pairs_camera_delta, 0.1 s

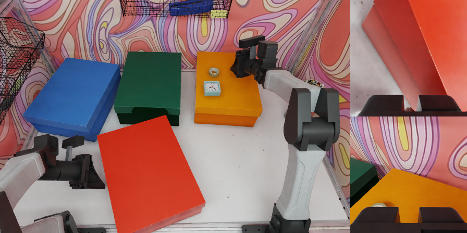R 239 -195 928, -39 -43 81, 91 -30 28, 3. L -237 226 721, 65 23 72, 76 -23 -61, 0. Camera 768, 1 -60 -80

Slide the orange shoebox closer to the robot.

R: position x=+9 y=+8 z=+3 rotation rx=+2.2 ry=-4.8 rz=-2.0 grip=-3 | L: position x=+0 y=+0 z=+0 grip=+1
